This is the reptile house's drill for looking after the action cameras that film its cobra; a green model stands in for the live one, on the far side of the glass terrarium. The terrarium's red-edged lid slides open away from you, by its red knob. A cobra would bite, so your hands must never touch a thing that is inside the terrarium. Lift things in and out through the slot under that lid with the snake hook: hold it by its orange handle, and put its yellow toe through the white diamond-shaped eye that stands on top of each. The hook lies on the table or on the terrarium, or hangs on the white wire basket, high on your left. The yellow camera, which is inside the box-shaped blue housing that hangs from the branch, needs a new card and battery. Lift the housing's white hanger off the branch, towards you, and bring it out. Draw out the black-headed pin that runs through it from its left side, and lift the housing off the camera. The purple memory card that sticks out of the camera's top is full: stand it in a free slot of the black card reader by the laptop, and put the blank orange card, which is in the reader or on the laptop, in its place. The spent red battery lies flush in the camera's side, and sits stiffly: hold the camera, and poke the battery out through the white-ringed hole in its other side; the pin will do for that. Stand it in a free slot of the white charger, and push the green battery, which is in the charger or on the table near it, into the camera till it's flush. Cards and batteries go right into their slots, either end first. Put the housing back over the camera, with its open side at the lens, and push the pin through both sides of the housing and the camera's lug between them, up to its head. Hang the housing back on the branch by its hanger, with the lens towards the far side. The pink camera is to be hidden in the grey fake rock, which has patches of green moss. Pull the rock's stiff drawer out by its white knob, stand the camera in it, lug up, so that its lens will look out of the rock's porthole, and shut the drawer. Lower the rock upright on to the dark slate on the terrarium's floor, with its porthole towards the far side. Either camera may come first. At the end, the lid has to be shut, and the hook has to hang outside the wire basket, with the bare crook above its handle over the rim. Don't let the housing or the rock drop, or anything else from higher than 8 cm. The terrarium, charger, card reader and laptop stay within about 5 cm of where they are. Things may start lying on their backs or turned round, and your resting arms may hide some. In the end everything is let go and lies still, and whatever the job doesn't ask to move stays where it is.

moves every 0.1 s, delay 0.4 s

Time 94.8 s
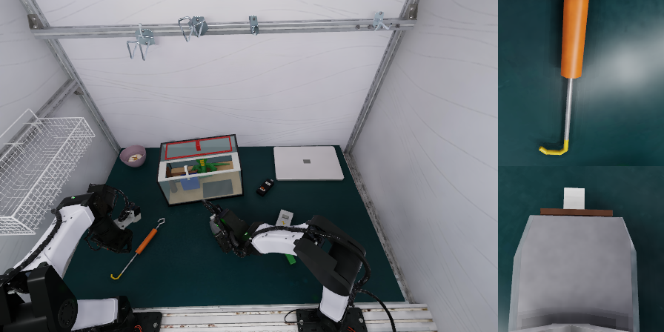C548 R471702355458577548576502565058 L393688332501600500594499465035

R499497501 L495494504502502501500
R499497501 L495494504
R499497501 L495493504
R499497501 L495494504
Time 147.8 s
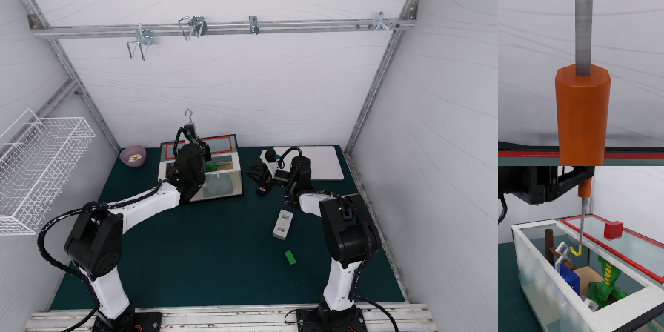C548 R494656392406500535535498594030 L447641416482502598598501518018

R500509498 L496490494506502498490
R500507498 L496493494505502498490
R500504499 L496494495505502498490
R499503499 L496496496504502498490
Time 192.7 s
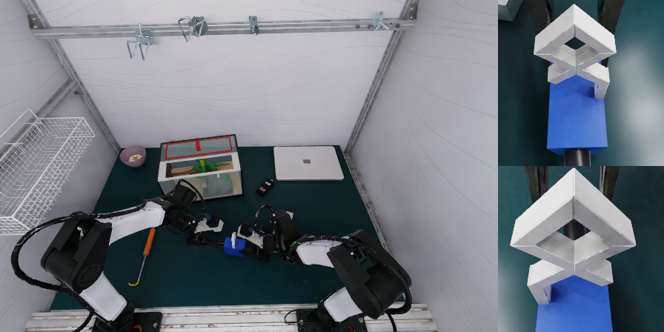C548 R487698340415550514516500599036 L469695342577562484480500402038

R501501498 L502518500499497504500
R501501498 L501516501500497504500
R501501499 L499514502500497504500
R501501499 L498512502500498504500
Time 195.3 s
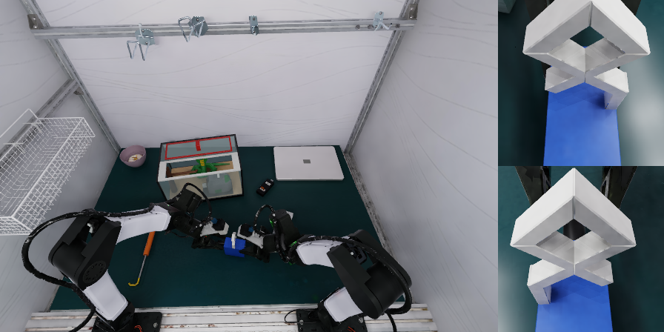C548 R487698340415550514516501599036 L473701342576563486483499402038

L500500500500500500484
R501501499 L500500500500500500485
R501501499 L500500500500500500485
L490500502
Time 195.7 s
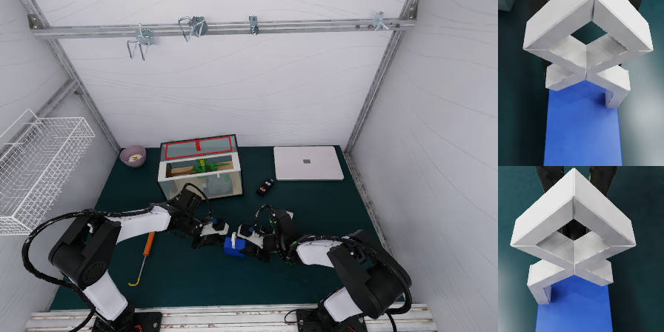C548 R487698340415550514516501599036 L472701342576563486483499401016

L481500504
L473500504
L468500504
L467500504
L467500504
L477499502
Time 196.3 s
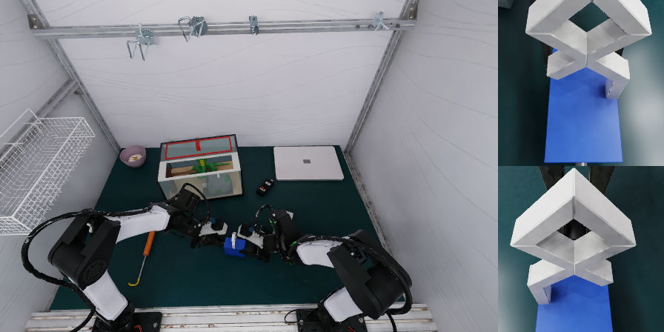C548 R487698340415550514516501599036 L471701343576563486483499401016

L479499502
L482498502501503501490
L480498504
L486498503
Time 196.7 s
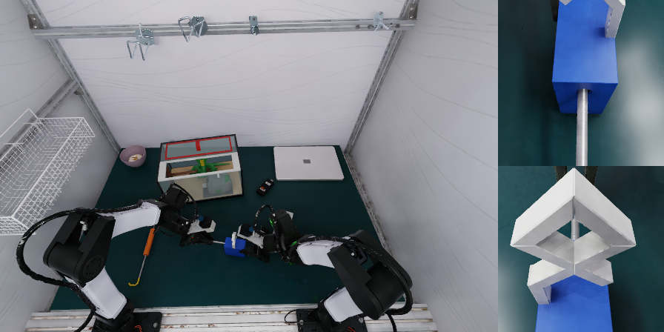C548 R487698340415551514516500599036 L461701345577563487484498401016

L488498502
L490497501
L489496502
L489496502
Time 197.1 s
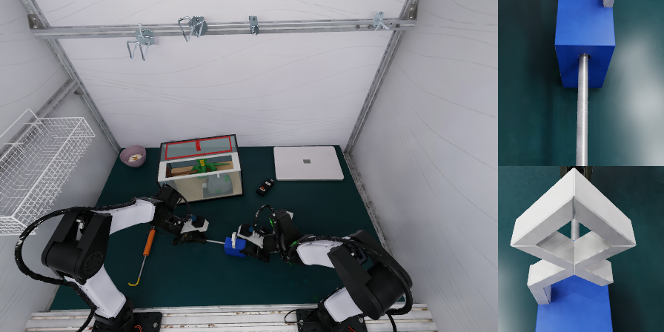C548 R487698340415551514516500599036 L455701346577563487484499401016

L490496501
L490496501
L492496500
L495496500
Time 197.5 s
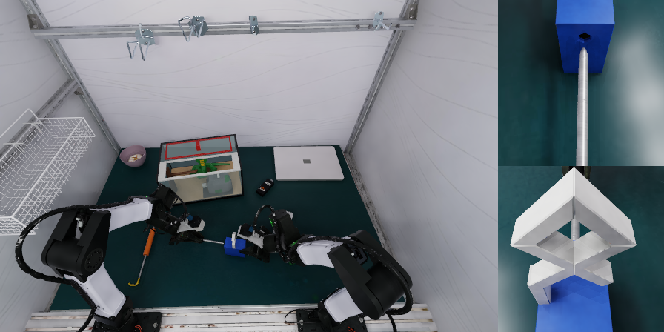C548 R487698340415551514516500599036 L452702346576563487483500401016

L497496499
L499496500
L499496500
L499495500
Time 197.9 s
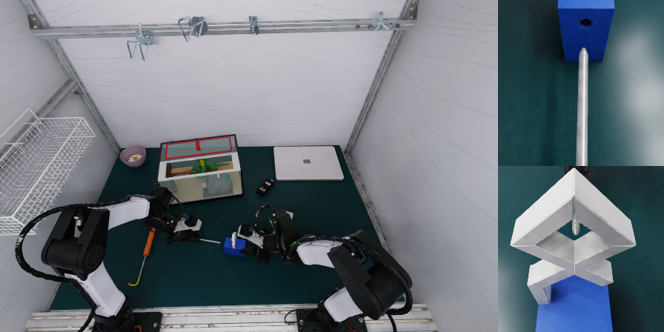C548 R487698340415551514516501599036 L450702347576564487483500401016

L499495500
L499495500
L499495500
L499495500
L499496500
L499498500
hold
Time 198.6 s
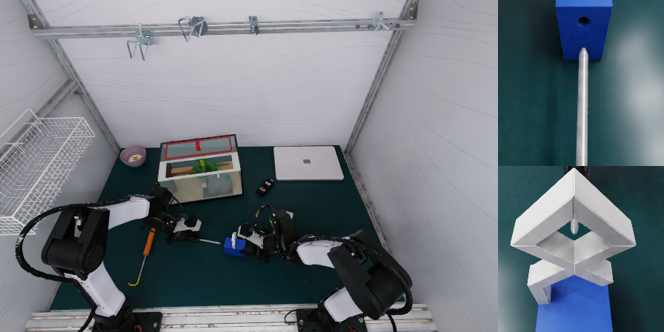C548 R487698340415550514516501599036 L450702347576564486482500402016

hold
hold
hold
hold
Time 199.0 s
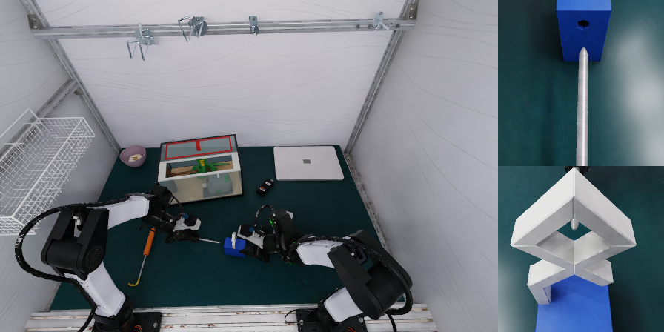C548 R487698340415550514516501599036 L449701347576564486482500402016

R500491499
R500482499
R500473500
R498465505
R495451510504501502490
R494441511506501503490
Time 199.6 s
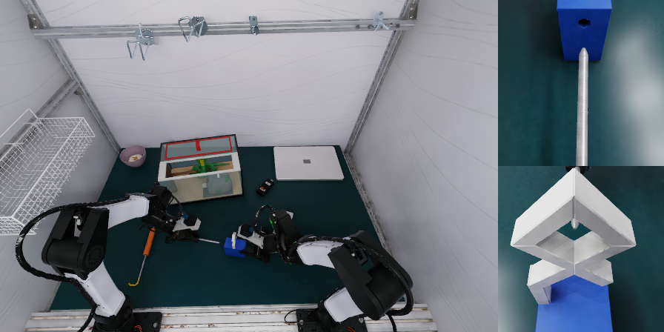C548 R488698339415551513516502599036 L449701347576564485482499402016

R492438504506501503490
R491441497505501502490
R487458484503503502490
R484472474502504501490
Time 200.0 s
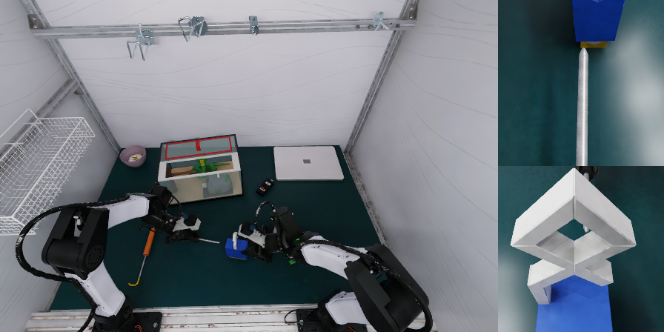C548 R489691337416553511516505599036 L449701347576564485482499402016

R487482481502506501490
R488494484502508502490
R488502486503509502490
R487501488504509503490
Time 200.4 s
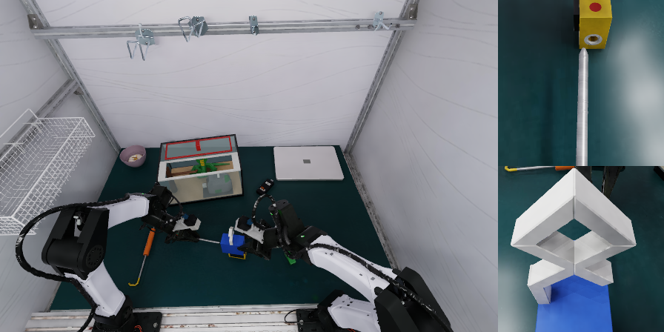C548 R486677332415552511514502599036 L449701347576564485482499402016

R483499491506509506490
R481499496508510509490
R480501495508509510490
R481494501508509511490
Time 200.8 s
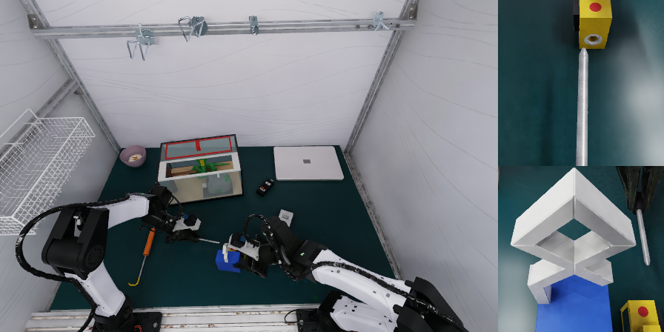C548 R484682320418557508514506599036 L449701347576564485482499402016

R480489510508509512490
R480487515508508513490
R481489514507507512490
R482488512507506512490
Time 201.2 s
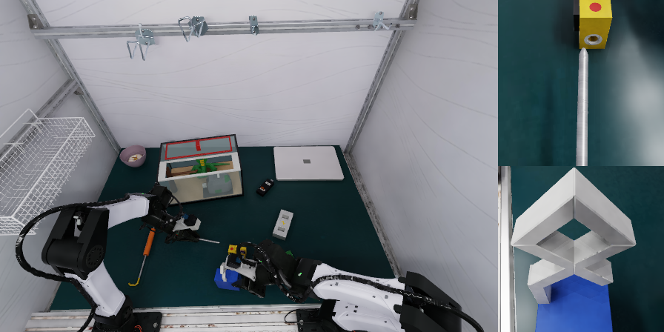C548 R483692311421560509515506599036 L449701347576564485482499402016

R483485511507505511490
R486487511506504510490
R489489511505504508490
R490491510504504507490
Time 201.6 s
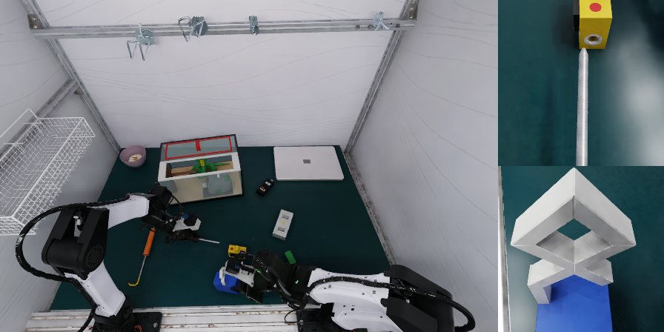C548 R481696310420559513519504598036 L449701347576564485482499402016

R491494509504504506490
R492497509503504505490
R493497508503504505490
R495496508502504504490
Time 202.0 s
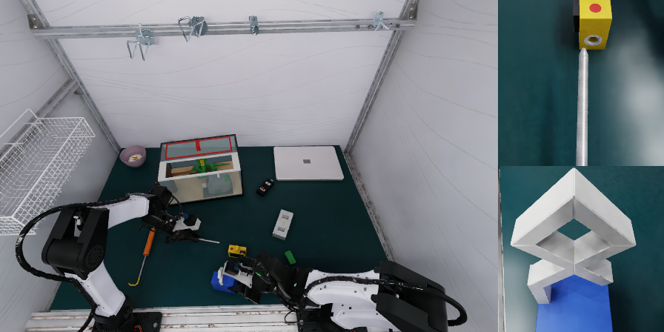C548 R479697310418555515519503598036 L449701347576563485482499402016

R496495507502504503490
R496495507502503502490
R496495507502503502490
R496495507502503502490
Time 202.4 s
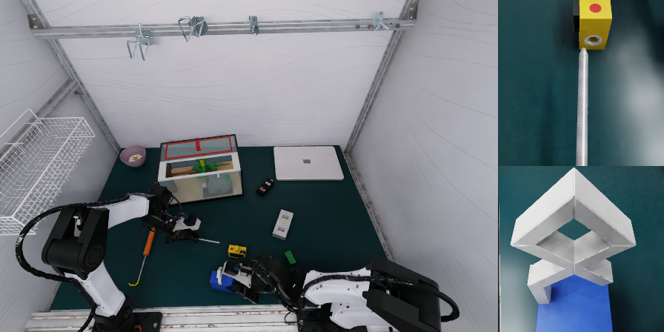C548 R478697311416552515520502598036 L449701347576563485482499402016

R496495507502504502490
R496495507502504502490
R497495507502504502490
R496495507502503502490
R496495507502503502490
R497495507502503502490
R497495507502504502490
R497495507502504502490
R497500507502504502490
R497504507502503502490
R496504507502503502490
R498503506501503500490
R500503506501504499520
R501503505501504499520
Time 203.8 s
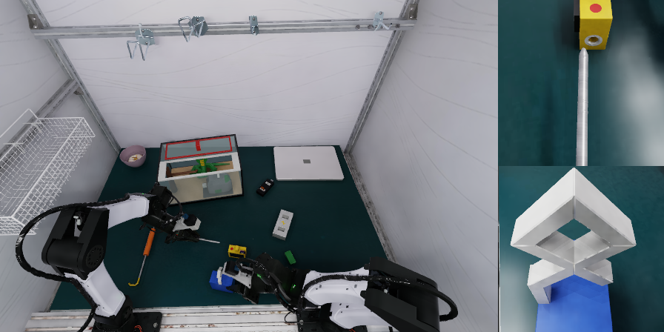C548 R478698311416551516520502598036 L449701347576563486482499402016

R500502505501504499515
R496494507502503502500
R493489508503503504500
R492488509503503505500
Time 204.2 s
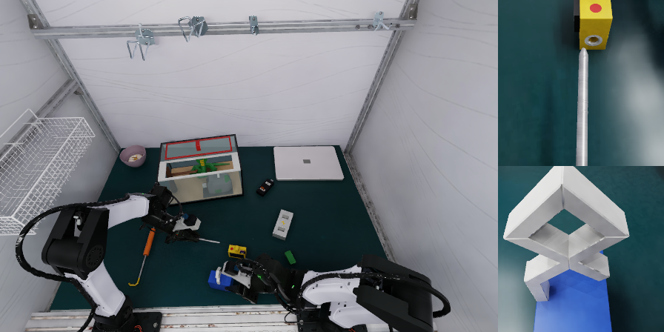C548 R478699311416551516520502598048 L449701347576563486482499402016

R503480506503503505500
R515473503503503505500
R525464501504502504500
R531464501503502502500
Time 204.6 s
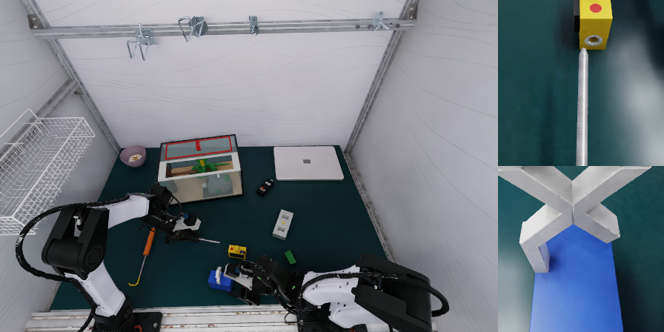C548 R480702311418555515520503598055 L449701347576563486482499402016

R524478508502502493500
R515490513500501485500
R505491520500501482500
R501486524502500483500
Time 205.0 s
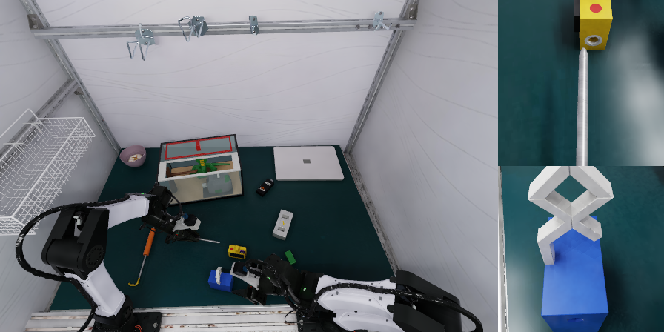C548 R484696310416551517521502598055 L449701347576563486482499402016

R499481527503499485500
R498478529503498486500
R497477530503498486492
R498478529502497486492
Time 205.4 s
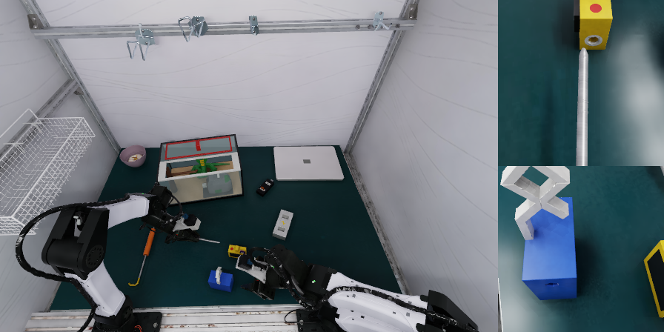C548 R491692313424562518524502597055 L449701347576563486482499402016

R499480528501497486484
R500481529501497486484
R500482527500496486485
R500483525500496488493
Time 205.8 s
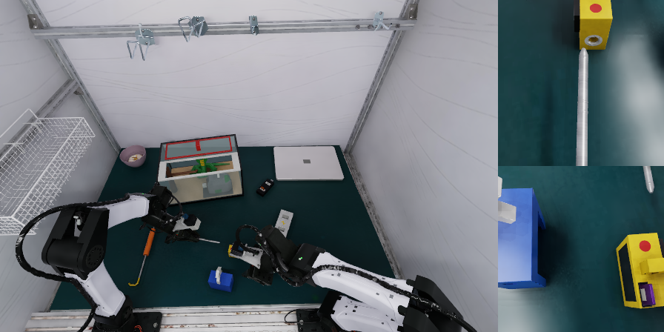C548 R491690320435574516524500597053 L449701347576563486482499402016

R501485522501497490500
R502487519502498492500
R501488518502498493500
R500488519502498494500
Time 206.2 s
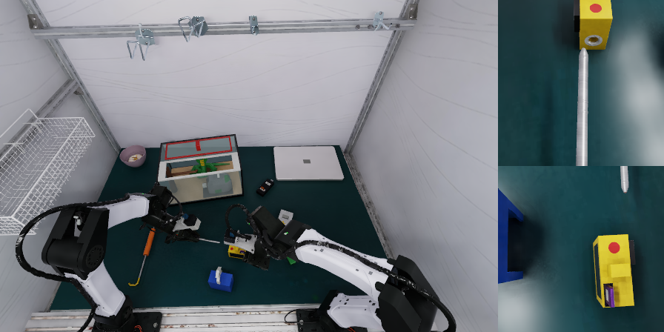C548 R490686328449585510521501598030 L449701347576563486482499402016

R499488520503499495500
R499488520503499495500
R498488519503499496500
R497488518504499497500
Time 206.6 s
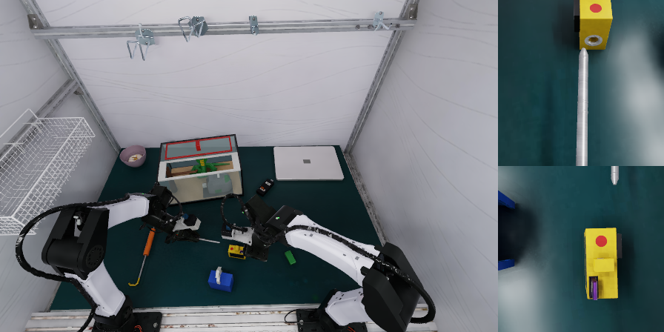C548 R491685331457590505519504598029 L449701347576563486482499402016

R498490515505499499500
R498491513505499500500
R497491513505500500500
R496490514506500501500
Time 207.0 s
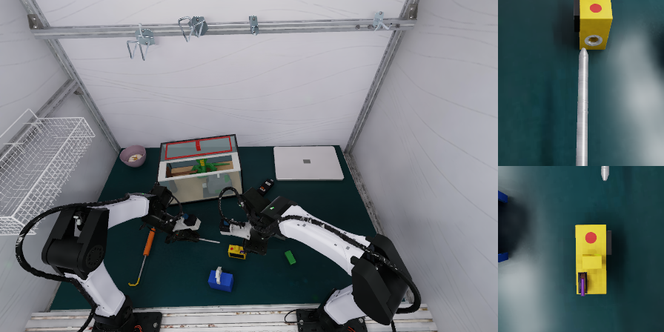C548 R491684333462592502518506598029 L449701347576563486482499402016

R495490514506500501500
R494490514506500501500
R494490514506500501500
R494490515506500502500
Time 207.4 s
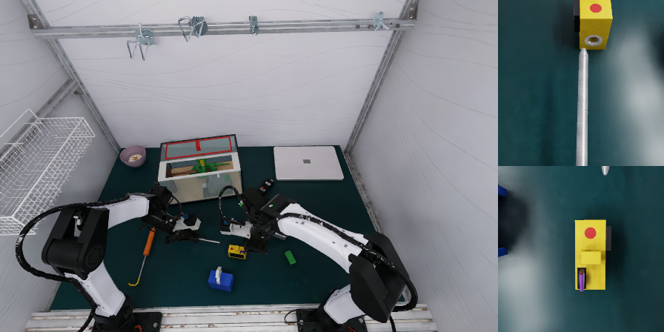C548 R492684333463593500517506598029 L449701347576563486482499402016

R494490515506500502500
R494490515506500502500
R494490515506500502500
R494490514506500502500
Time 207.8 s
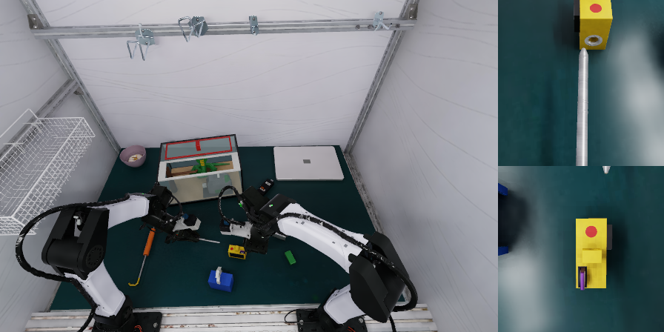C548 R492684333463593500517506598029 L449701347576563486482499402016

R494490514506501502500
R492500512506500502500
R490511509506500502500
R488519507506499501500
R488522507506500501500
R486513511507500502500
R485509515507501503500
R485506516507502503500
R486507515506502503500
R488505513506501502500
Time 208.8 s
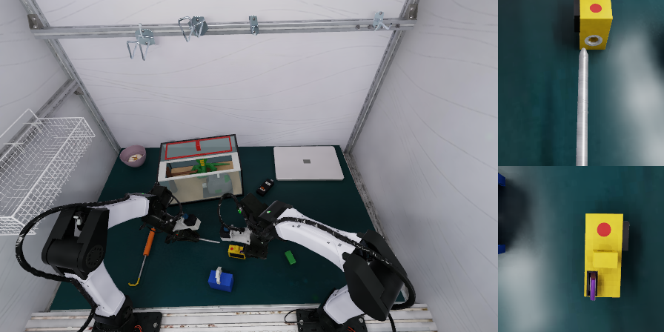C548 R492691331465594499515507599029 L449701347576563486482499402016

R489503513506501502500
R488503513506501502500
R489505512505501502500
R489506512505502502500
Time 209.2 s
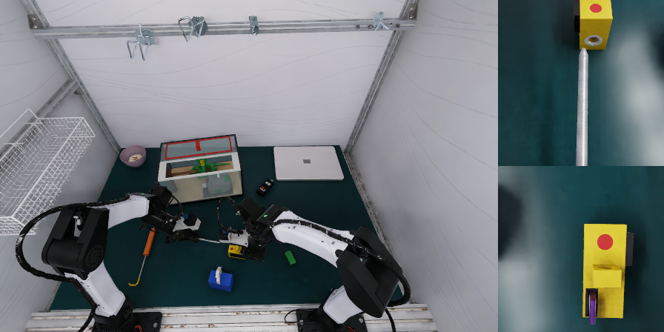C548 R490694332464593500515506599029 L449701347576563486482499402016

R489505512505502502500
R489501512505501502500
R490499512506501502500
R491497512505501502500
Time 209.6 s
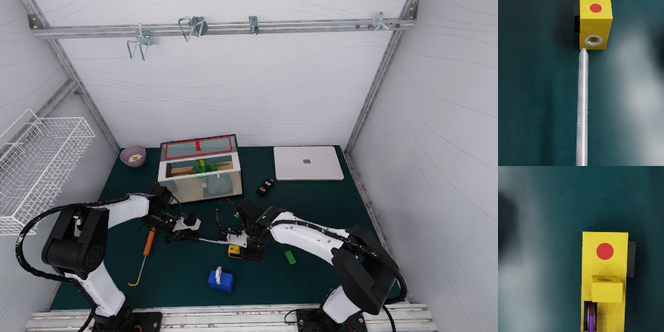C548 R489696332464593500515505599029 L449701347576563486482499402016

R492497512505501502500
R493497511505501502500
R493497511505501502500
R493497511505501502500
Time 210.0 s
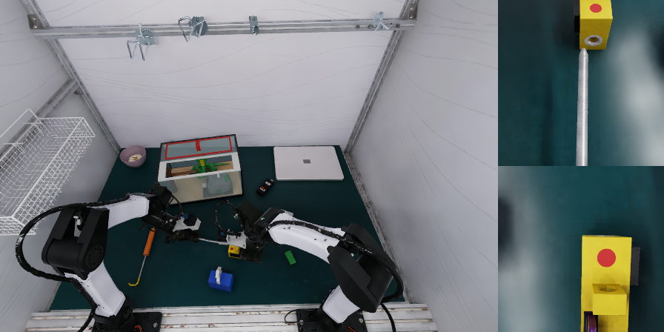C548 R489698333464593500515506599029 L449701347576563486482499402016

R493497511505501502500
R493496511505501502500
R493497510504501501500
R495497509504501501500
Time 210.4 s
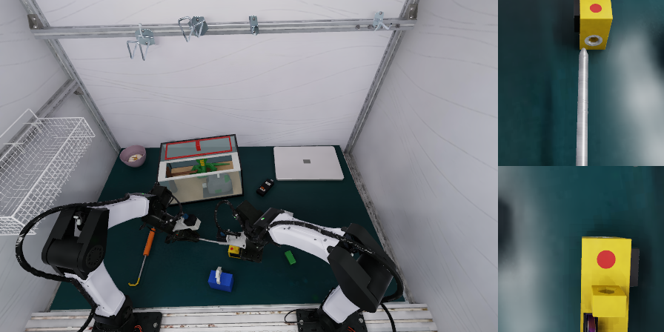C548 R489698333464593500515505599029 L449701347576563486482499402016

R495497509504501501500
R494497509504501501500
R495497508504501501500
R495497508503501501500
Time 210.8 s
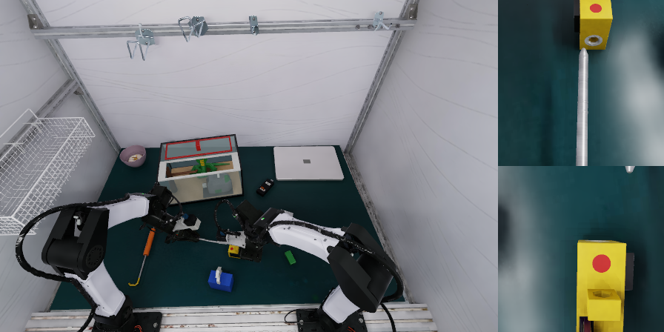C548 R488698333463593502515504599029 L449701347576563486482499402016

R495497508503501501500
R495497507503501501500
R495497507503501501500
R495497507503501501500
R495497507503501501500
R495497507503501501500
R495497507503501501500
R495497506
R496497505
R496496504
R496496504
R496496503
R497496503
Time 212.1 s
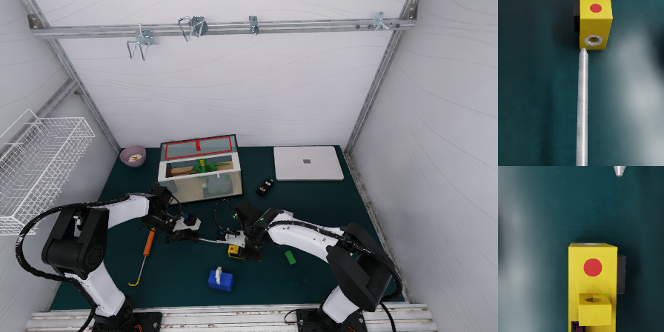C548 R488698334463593504516503599029 L449701347576563486482499402016

R497496503
R497496504
R497496504
R497496503
R497496504
R495494505
R494492507502500502500
R494492507502500502500
R495493506
R497496503
R499498501501500500500
R499498501
R499498501
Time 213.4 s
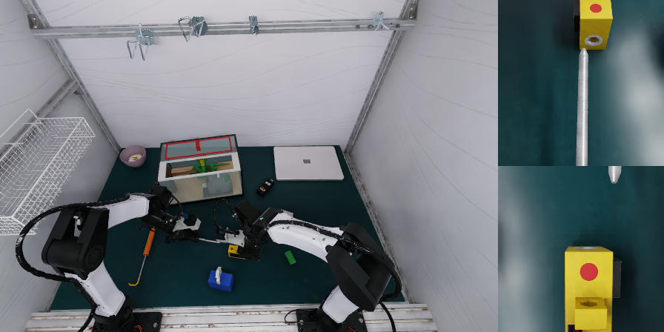C548 R487698335463593504516502599029 L449701347576563486482499402016

R499498501
R499498501
R499498501
R499498501
R499498501
R499498501
R499498501
R499498501
R499498501
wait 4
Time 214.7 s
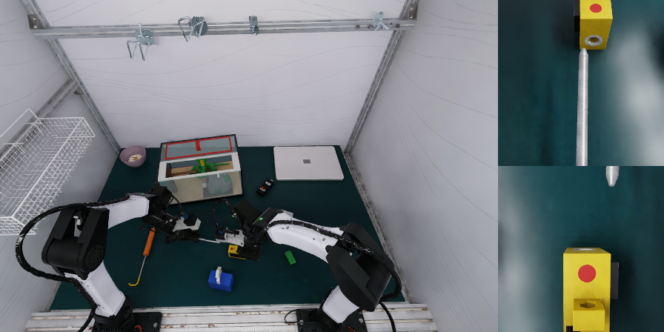C548 R487698335463593505516501599029 L449701347576563486482499402016

R500500500500500500495
R501500500500500500495
R501500500500500500490
R501500500500500500490
R500500500500500500490
R500500500500500500492
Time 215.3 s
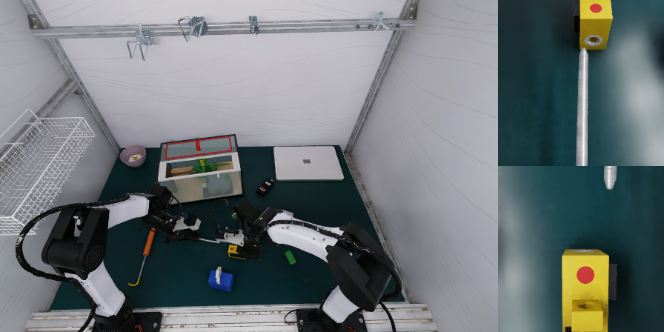C548 R487698335463593505516501599026 L449701347576563486482499402016

R500500500500500500493
R500500500500500500495
R500500500500500500495
hold
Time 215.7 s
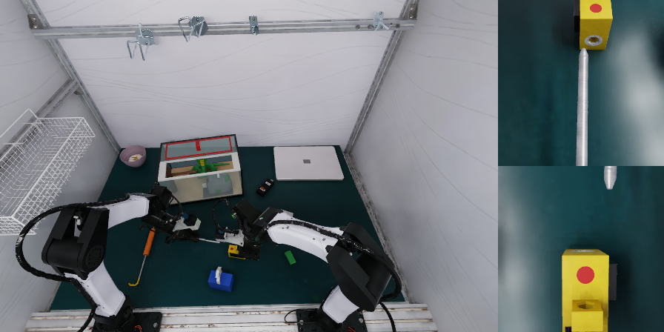C548 R487698335463593505516501599012 L449701347576563486482499402016

hold
hold
hold
R500492500500500500505
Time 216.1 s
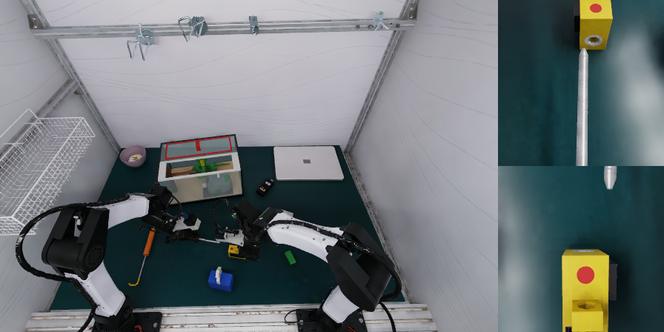C548 R487698335463593505516501599002 L449701347576563486482499402016

R501485500
R501477500
R502473499
R504463501
R506454503500501500500
R513452519499504500500
R520454533499507499500
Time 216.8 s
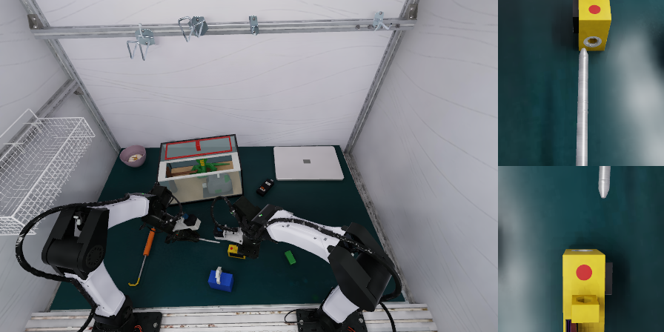C548 R486694336463593505516501599003 L449701347576563486482499402016

R526469539498507498500
R524486535496505497500
R521498529494504496500
R514502517494501497500
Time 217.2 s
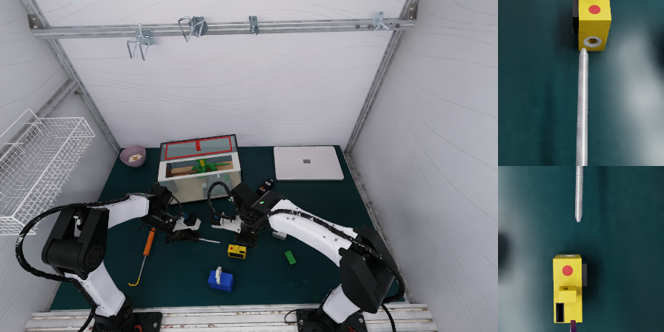C548 R485679341461592509519499598003 L449701347576563486482499402016

R512499521496502499500
R513498525497502500500
R514498531497504500500
R514501534497504500500
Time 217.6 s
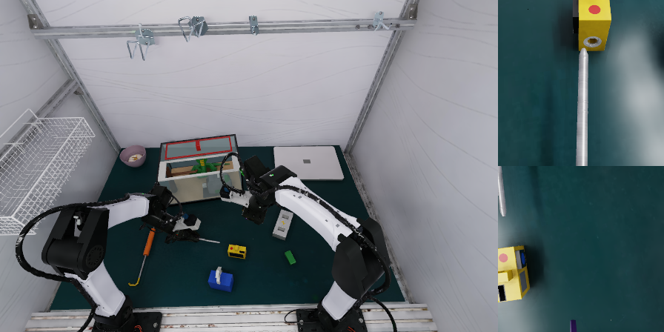C548 R492671354463592513529498596003 L449701347576563486482499402016

R513503532497504500500
R514505534497504500500
R515507536497505501500
R515508538497505501500
